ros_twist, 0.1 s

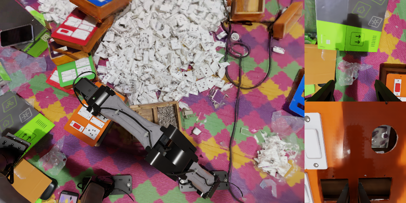R 304 190 67, 10 20 -98, 84 -55 -3, 13. L 150 448 202, 21 36 -91, 86 -51 0, 65. Camera 149 7 769, 25 -1 -97, -4 -100 0

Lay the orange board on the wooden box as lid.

right_twist: {linear: {x: -0.003, y: -0.004, z: -0.019}, angular: {x: -0.05, y: 0.00, z: -0.02}}
right_gripper: {position: 0.000}
left_twist: {linear: {x: 0.000, y: 0.000, z: 0.000}, angular: {x: 0.00, y: 0.00, z: 0.00}}
left_gripper: {position: 0.065}
